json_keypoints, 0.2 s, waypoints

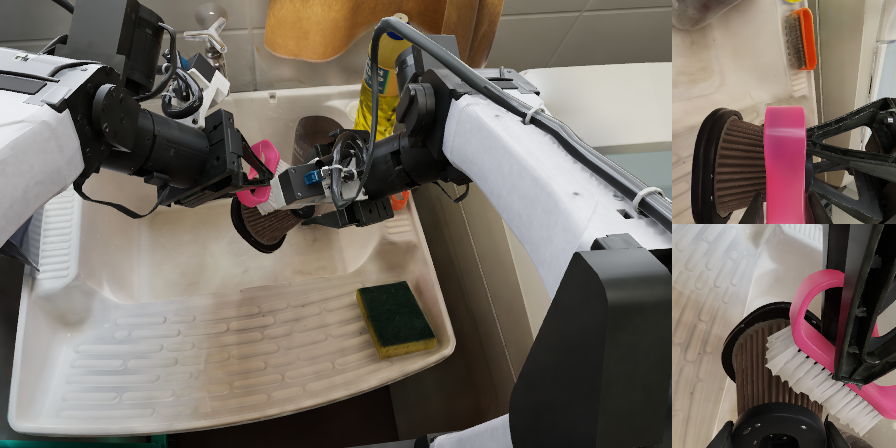R 313 -64 399, 13 71 -70, 89 22 39, 46. L 320 -9 432, 17 -68 -72, -8 -74 67, 22. Camera 36 -20 870, 45 -14 -88, -11 -99 10
{"right": {"points": [297.5, -148.8, 482.9, 283.4, -71.4, 386.4, 342.1, -56.7, 412.1]}, "left": {"points": [299.8, 72.2, 518.0, 318.3, -24.2, 445.9, 321.6, 6.5, 417.8]}}

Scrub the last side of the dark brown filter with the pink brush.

{"right": {"points": [297.1, -148.6, 484.0, 303.1, -65.8, 396.7, 321.9, -61.1, 405.0]}, "left": {"points": [301.4, 104.8, 497.2, 321.0, 17.1, 417.1, 322.6, 31.9, 403.8]}}
